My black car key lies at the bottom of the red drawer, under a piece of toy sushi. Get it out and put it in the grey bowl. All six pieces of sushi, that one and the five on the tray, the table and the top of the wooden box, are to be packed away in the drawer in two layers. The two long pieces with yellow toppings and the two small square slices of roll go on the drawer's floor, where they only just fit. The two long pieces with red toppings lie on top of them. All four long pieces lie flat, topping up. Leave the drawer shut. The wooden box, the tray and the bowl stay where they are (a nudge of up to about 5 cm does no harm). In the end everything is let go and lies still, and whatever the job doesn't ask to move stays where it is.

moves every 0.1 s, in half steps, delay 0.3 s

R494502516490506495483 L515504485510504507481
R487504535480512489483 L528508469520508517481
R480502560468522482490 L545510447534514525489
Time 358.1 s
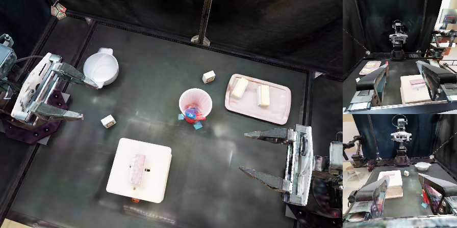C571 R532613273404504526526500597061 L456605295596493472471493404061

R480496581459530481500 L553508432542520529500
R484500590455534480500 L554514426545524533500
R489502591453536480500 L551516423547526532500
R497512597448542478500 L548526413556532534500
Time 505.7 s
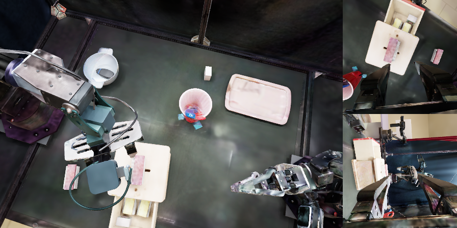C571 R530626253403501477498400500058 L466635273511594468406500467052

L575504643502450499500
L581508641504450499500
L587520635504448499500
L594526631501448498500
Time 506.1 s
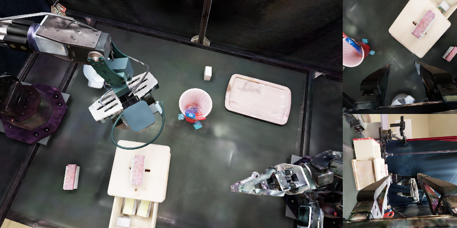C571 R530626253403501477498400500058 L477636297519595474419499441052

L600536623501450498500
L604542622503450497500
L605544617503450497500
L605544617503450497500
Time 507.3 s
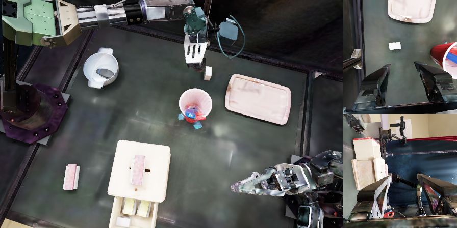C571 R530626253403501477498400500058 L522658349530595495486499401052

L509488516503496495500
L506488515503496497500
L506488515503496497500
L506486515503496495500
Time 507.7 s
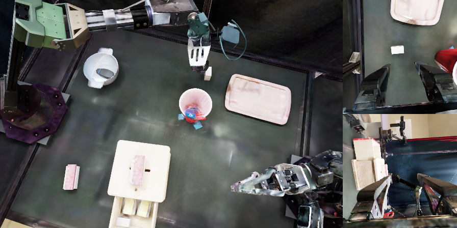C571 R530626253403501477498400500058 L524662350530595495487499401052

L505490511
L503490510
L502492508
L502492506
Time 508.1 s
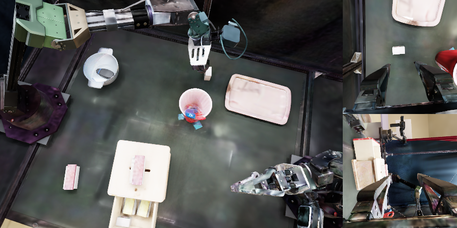C571 R530626253403501477498400500058 L525662351531595496488500401052

L502492501
L502494499
L499496498
hold
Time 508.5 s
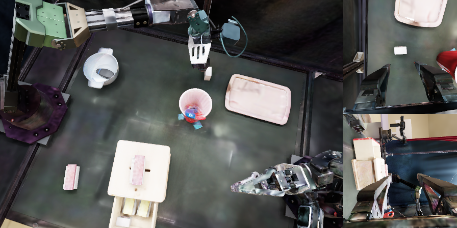C571 R530626253403501477498400500058 L525661352532595497489500401052

hold
hold
hold
hold
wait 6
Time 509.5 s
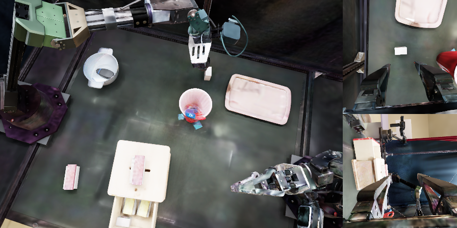C571 R530626253403501477498400500058 L525661352532595497489501401052

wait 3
L506516500
L513532500
L518552499
L524570497
L522568498
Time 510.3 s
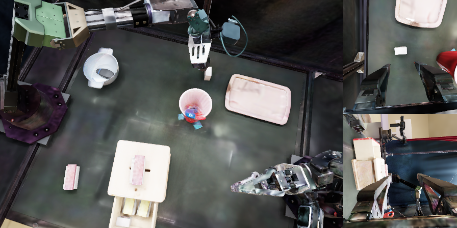C571 R530626253403501477498400500058 L526661352533594497489501401052

L522556496
L519546494
L519544493
L514534492
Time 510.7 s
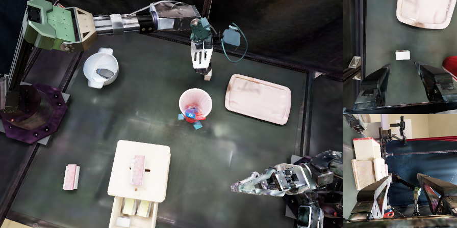C571 R530626253403501477498400500058 L528669353532595497490501401052

L512524490
L510514491
L509514489
L507514490
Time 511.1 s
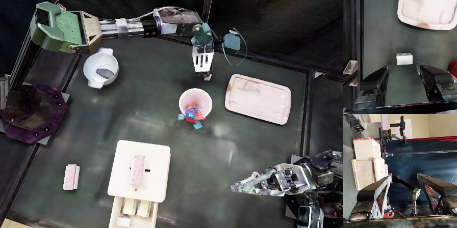C571 R530626253403501477498400500058 L529674353532595498490501400052

L507514490
L508510491
L505506494
L501504498
hold
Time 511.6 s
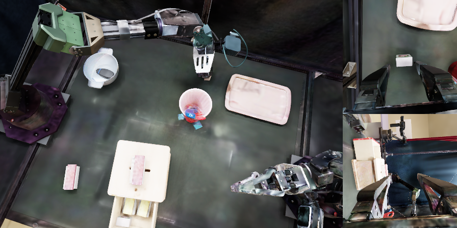C571 R530626253403501477498400500058 L530675352532595497490501401052

hold
hold
L500504500
L500504500
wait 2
L500502500501500502472
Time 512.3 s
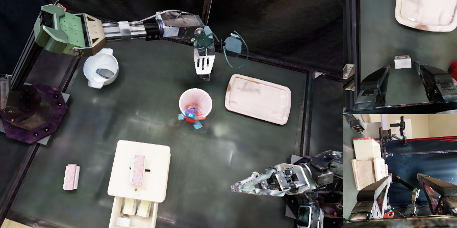C571 R530626253403501477498400500058 L531676352532595497489501401052

L500502500501500502472
L499502498500500500484
L498500501500500500490
L499500498500500500490
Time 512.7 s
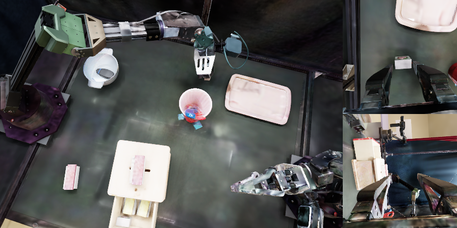C571 R530626253403501477498400500058 L531676352532595497489500401038

L498502499501500502490
hold
hold
L498480499
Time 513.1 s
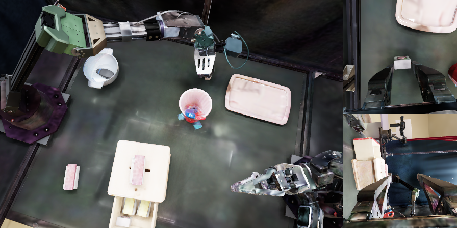C571 R530626253403501477498400500058 L531676352532595497489501401036

L496460499
L487426491499506498490
L482392489502510493490
L458366471505524490490
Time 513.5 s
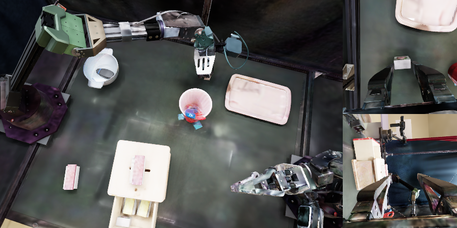C571 R530626253403501477498400500058 L530676352531595497490500401036

L434368452506536492490
L420372440506542492490
L415378437506544492490
L412384434506544492490
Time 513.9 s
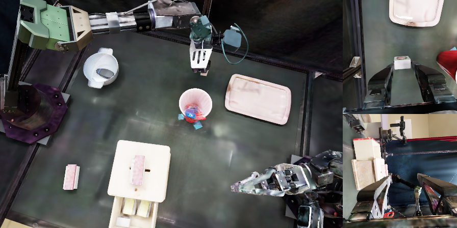C571 R530626253403501477498400500058 L525661348531595496480502402036

L409390431504544493490
L409408416504544493490
L411422401504546493490
L417452385505546494490
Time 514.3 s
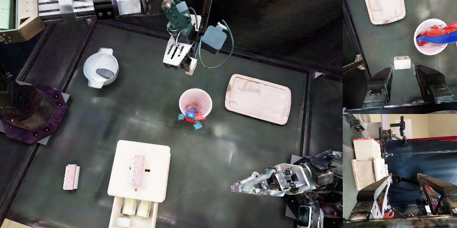C571 R530626253403501477498400500058 L510641337533594491454508411036

L422474375505546494490
L427492369505544494490
L430500366504544493490
L431504368506544492490
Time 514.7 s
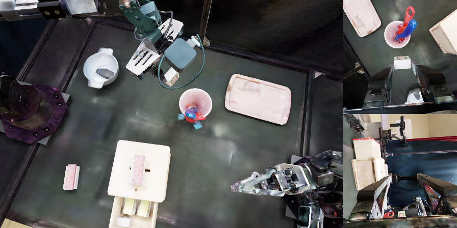C571 R530626253403501477498400500058 L494628320534593485432513428036

L431508368507544494490
L437512368507544494490
L441514367507544494490
L454524363504544493490
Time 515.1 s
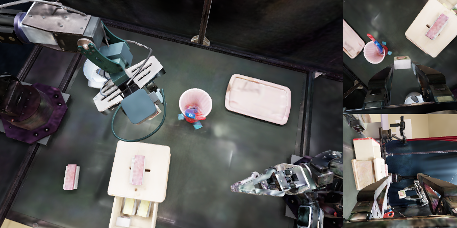C571 R530626253403501477498400500058 L482626296534592478416519449036

L464532363504544493490
L481548364507544494490
L493564362507544494490
L505562365504542493490
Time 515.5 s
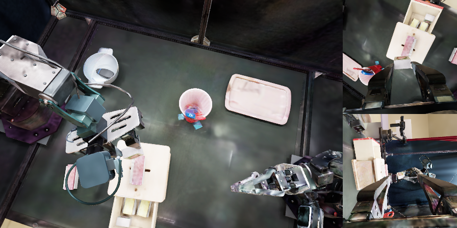C571 R530626253403501477498400500058 L471627271532590471407525474035

L511556366504540493490
L514554396503530495490
L515554421501520496490
L518552453499510498490
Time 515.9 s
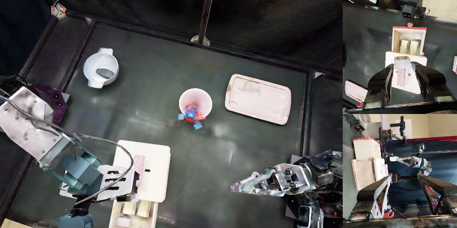C571 R530626253403501477498400500058 L469637248528590467405530502035

L519550474
L515532487
L511518495
L505510496
